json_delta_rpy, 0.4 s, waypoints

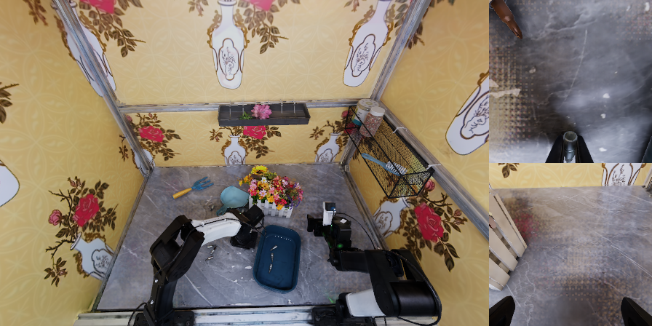R 350 -307 84, 90 1 -43, 0 -100 -3, 93. L 266 17 14, 7 -10 -99, -27 -96 7, 10. Camera -104 13 892, 70 0 -71, -2 -100 -2

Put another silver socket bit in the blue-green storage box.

{"right": {"position": {"x": 0.1, "y": 0.1, "z": 0.2}}, "left": {"position": {"x": -5.4, "y": -7.9, "z": 69.3}, "rotation": {"roll": 0.9, "pitch": -1.7, "yaw": 3.7}, "grip": 0.00}}
